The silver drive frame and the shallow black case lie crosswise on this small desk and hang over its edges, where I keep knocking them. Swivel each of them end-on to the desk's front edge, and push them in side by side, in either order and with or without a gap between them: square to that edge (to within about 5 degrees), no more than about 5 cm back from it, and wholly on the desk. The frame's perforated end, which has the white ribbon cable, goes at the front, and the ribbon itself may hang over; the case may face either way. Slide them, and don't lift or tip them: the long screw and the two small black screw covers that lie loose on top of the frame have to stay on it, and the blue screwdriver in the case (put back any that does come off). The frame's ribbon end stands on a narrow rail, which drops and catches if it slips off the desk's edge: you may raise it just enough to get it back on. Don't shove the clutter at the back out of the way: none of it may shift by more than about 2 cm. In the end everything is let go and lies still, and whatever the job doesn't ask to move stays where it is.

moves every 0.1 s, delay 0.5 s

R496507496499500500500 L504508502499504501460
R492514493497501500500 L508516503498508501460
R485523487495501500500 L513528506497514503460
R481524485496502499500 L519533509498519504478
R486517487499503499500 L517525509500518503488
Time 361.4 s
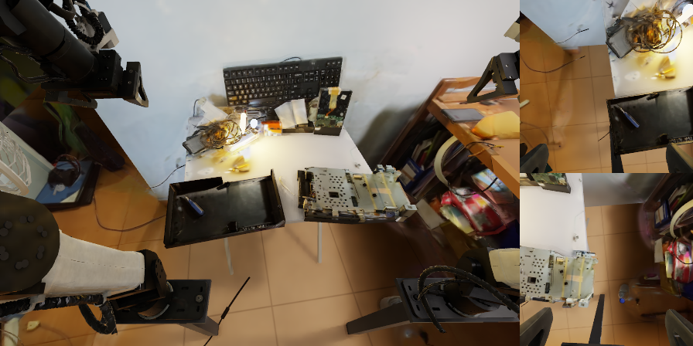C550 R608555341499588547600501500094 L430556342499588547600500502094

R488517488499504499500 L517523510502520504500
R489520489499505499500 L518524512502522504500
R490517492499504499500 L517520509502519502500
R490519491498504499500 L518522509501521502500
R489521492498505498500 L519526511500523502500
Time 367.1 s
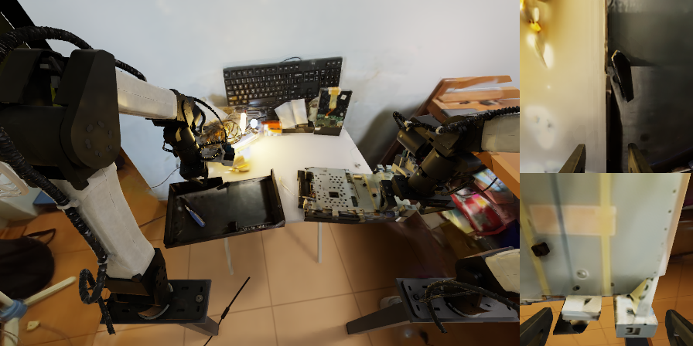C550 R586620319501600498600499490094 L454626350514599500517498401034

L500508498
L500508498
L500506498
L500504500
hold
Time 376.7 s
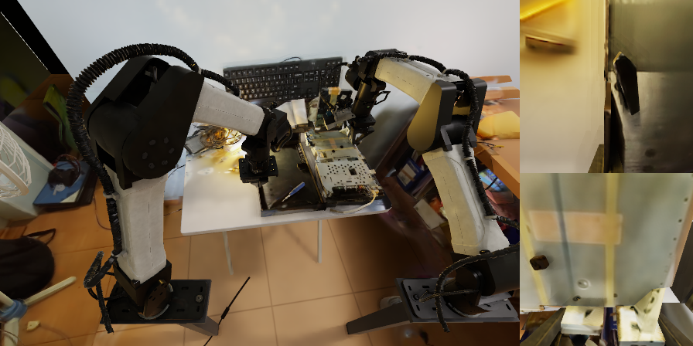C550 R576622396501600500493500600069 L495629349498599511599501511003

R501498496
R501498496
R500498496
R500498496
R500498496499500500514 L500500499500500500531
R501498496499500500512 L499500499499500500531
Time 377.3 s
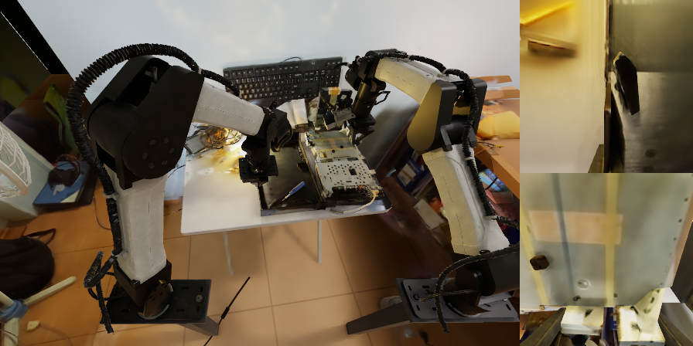C550 R576622396501600500493500600069 L494629349497599512599501511003

R500499501500499501508 L503501495497501498519
R498506509503499501500 L506502491495501495500
R497512512503499501500 L507502490494501495500
R496513512503499502500 L507502490494501495500
R497506512503500502500 L507495491495501495500
R497499512503500501500 L506488493496501496500
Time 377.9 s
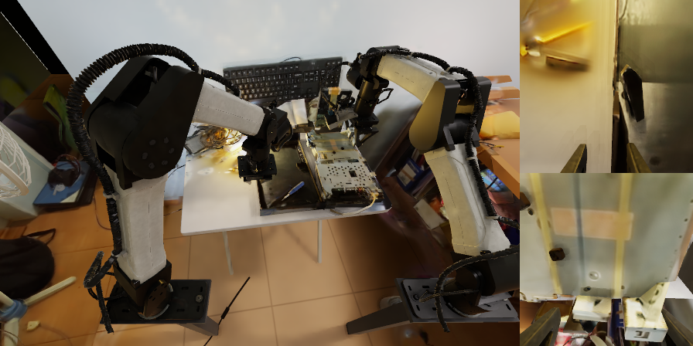C550 R577619392501600496493504600081 L493629351493598517599505512032

R497482509507499502500 L504470492497501497500
R498473501508499502500 L503452491
R500466487509499501500 L503440482501501498500
R499448488519499503500 L502433471505500499500
R499448491523500503500 L501445460505500500500
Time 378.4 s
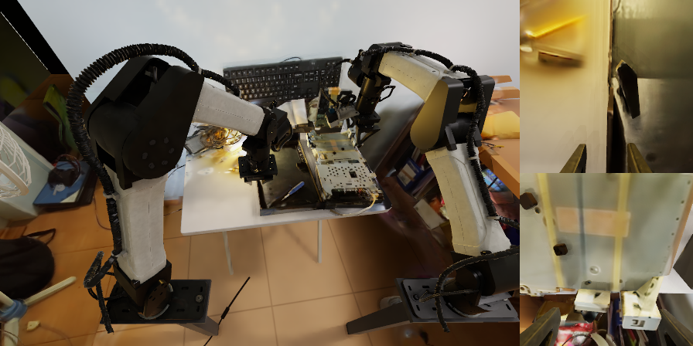C550 R576615393501600499493501600081 L494629350496599515599503512033

R497459498524500503500 L498460461504499502500
R496477505521500503500 L493477466502498503500
R495493507515500502500 L488488470500497505500
R494497510513500501500 L486492474500497505500
R494494512513500501500 L488491478501497504500
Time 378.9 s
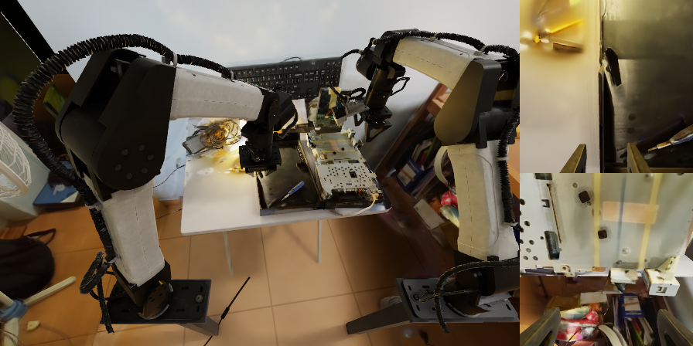C550 R578606383501600499493501600081 L497614347499598517600499510033

R494492511513500501500 L489491482502497503500
R495490510513500501500 L489491483502498503500
R495491510512500501500 L489493484501498503500
R495492510512500501500 L489493484501498503500
R495493511511500501500 L489493484501498503500
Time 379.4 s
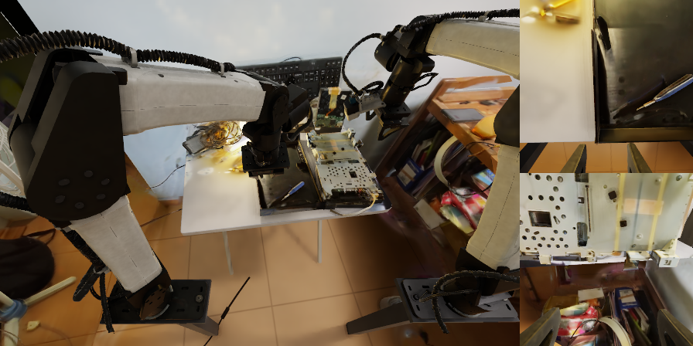C550 R580598375499600510493490599081 L499606337499598521600499509033

R495494512511500501500 L489494486501498503500
R495495515510500501500 L489494489
R495496516510500501500 L489495492
R495496517510500500500 L488496492
R495496517509500500500 L489496493
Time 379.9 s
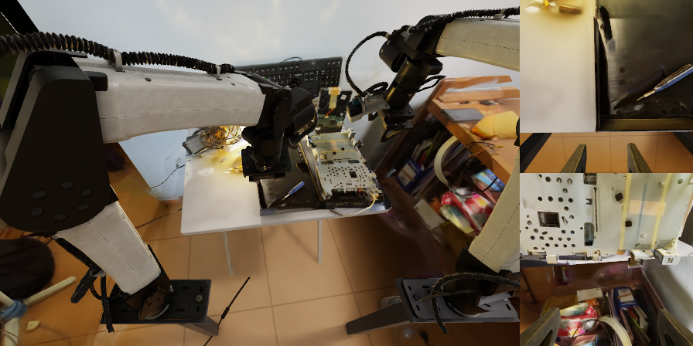C550 R580596371498599513493487599081 L499604333499597522599499510033

R495496517509500500500 L489496493
R495495517509501500500 L491496494
R496496516509501500500 L494497496
R498496513508501501500 L497500498
R499497510506501501500
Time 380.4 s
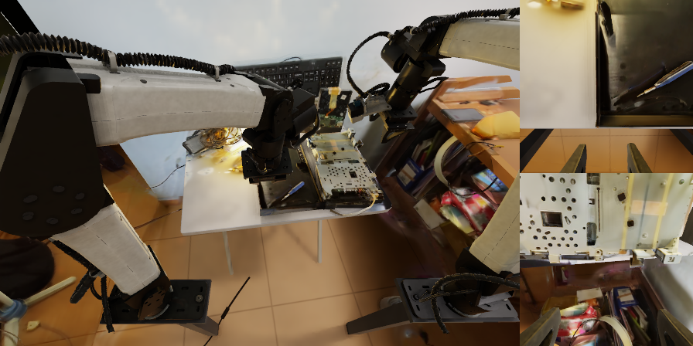C550 R580596370498599514493486599081 L499604332498597522599500511033

R500498507504501500500
R500499505
hold
hold
hold
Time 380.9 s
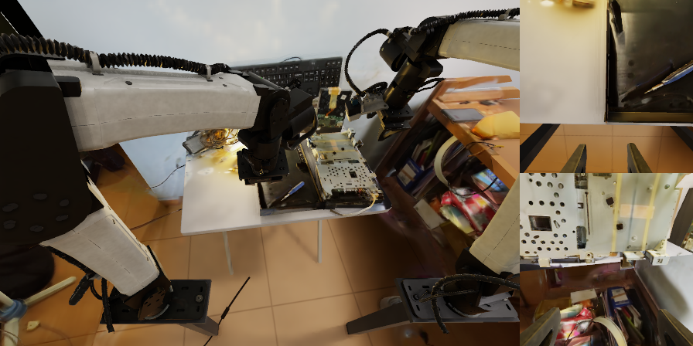C550 R578595373497598520493480598081 L497603330496597523599501512033

hold
R502503507499499500494
R505504515499499500494
R509509528499499500488
R513517538498499500488
R516526536495499499488
R517534532494499499488
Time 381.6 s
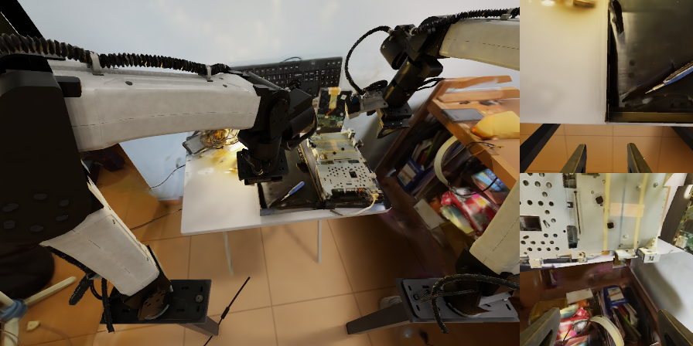C550 R578594375498597523494477597078 L497603330496597523599502512033

R514537530494499500488
R512535527495498500488
R509542524495498501488
R507546519496498501488
R505547518497498501488
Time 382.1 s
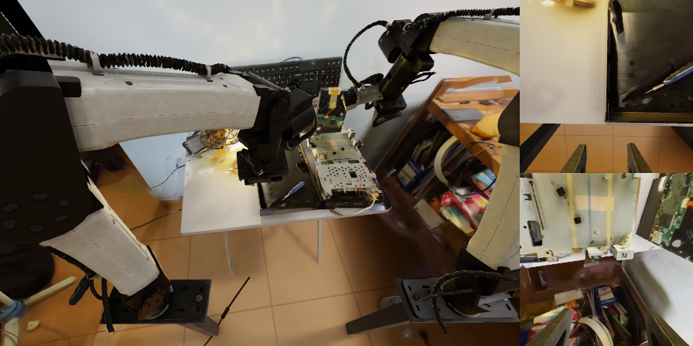C550 R580595387498596527494473596059 L497603330496597523599502512033

R504537514498498501488
R503537509498498501488
R503538505497499501488
R503540503496499501488
R499534502496499501489
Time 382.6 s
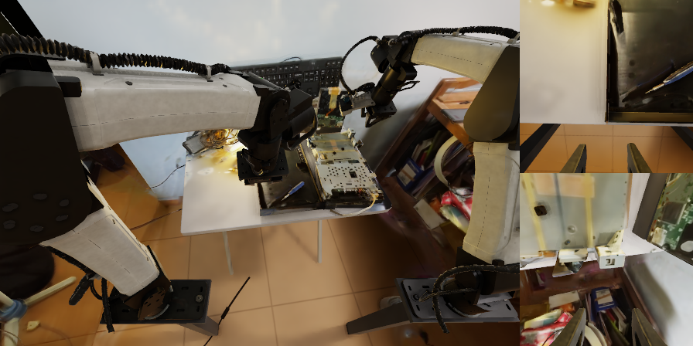C550 R583607396499597524494476597034 L497603330496597523599502512033

R495530501496499501491
R496526499495499501493
R496525498495499501495
R493525497495499501500
R491525497495499501500
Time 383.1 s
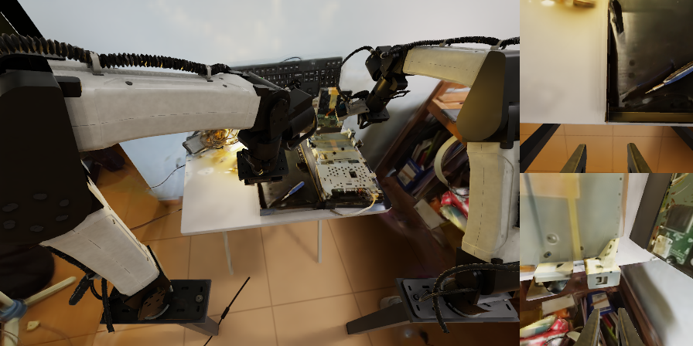C550 R582613399499597526494474596011 L497603330496597523599502512033

R489525496494499501500
R488525496494500501500
R492525496494500501500
R495524496494500501500
R498523497494500500500
